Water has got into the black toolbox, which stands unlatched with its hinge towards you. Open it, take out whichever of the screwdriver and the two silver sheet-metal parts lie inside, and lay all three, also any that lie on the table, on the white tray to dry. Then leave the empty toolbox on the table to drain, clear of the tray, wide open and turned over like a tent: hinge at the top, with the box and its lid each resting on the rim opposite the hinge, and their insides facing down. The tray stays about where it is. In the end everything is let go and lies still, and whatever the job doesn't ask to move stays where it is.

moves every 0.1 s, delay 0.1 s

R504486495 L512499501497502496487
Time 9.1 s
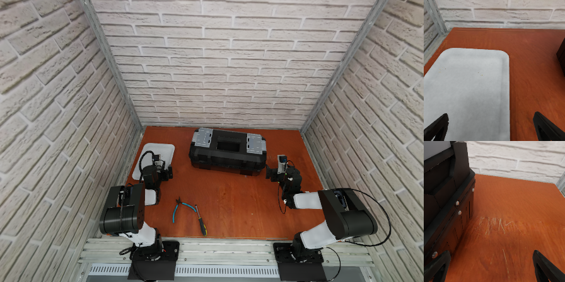C550 R588694378500536593599490503094 L432697377496544590600500505093

R508473490 L525499502493503492487
R508466489 L527497503492503490493
R509460489499499502495 L531491503492503489485
R507465490495499504495 L531491498490501488485
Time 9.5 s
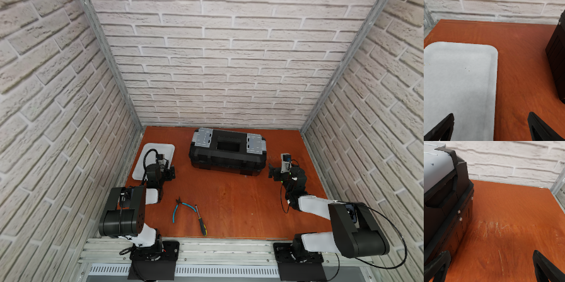C550 R590686375501534594600490503093 L439697377502549587600494501078

R507464490492498506500 L534493494488502488492
R503462492491497510492 L538495487485501488489
R500466492487497514492 L536497481483500489490
R497475493486496515495 L532499478482499490494
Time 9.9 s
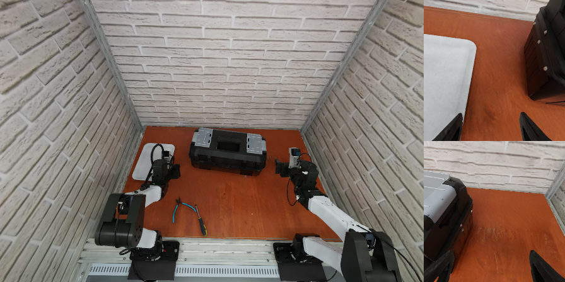C550 R593672373498536593600496504084 L451695376512557581599483497060

R495479490485496516491 L530501474481498491494
R495480487485497517492 L530503471481497492494
R494478487487497516495 L529504471481497493500
R493472483489498517492 L528504469481497494500
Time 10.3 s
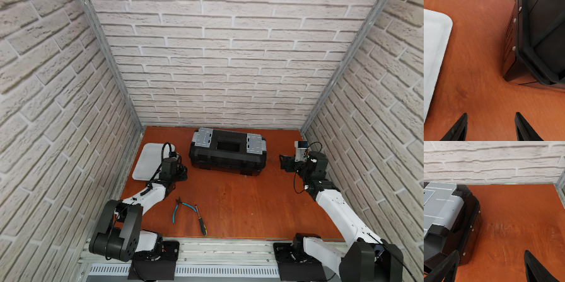C550 R592665372490547588599510506074 L463695369519569570597474498052

R492470479489498517492 L527503469481496494500
R492470477489499517500 L526502470482496494500
R492468474490499517492 L526503468482496495495
R491469470489500518492 L526504468482496495495
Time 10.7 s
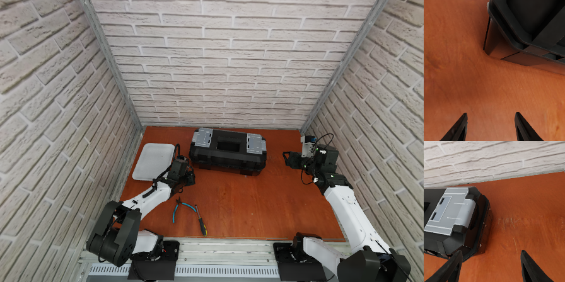C550 R591656368482553583597525505065 L473697360524579556595469503051

R490471468489500517500 L526504468482496495500
R491478476492500513500 L524505465482495497500
R493488483495499508500 L523506463481495498500
R496495490497499505500 L522507460480495499500
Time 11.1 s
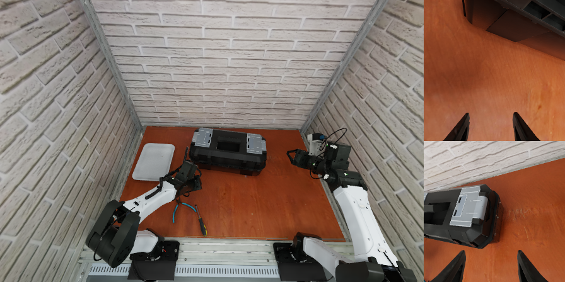C550 R589648362475557578593538502059 L483698350528585544594465508047

R498495493499500503500 L516506458480495502500
R499492496 L511505454480494504500
R499490497 L508503451480494505500
R499490498 L503502449480493508500
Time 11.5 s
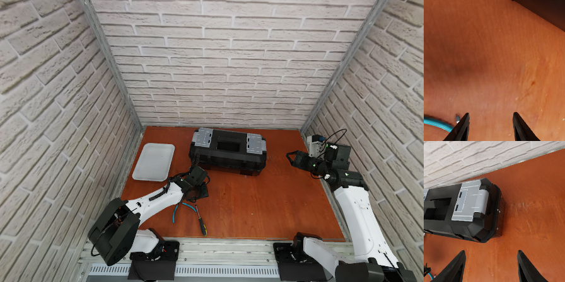C550 R589649360473559576592540501059 L489700340528591531593467514047

R500491499 L499500449481493510500
R500493500 L496498448481492512500
R500497501 L490498448483492514500
L485498449484491516500
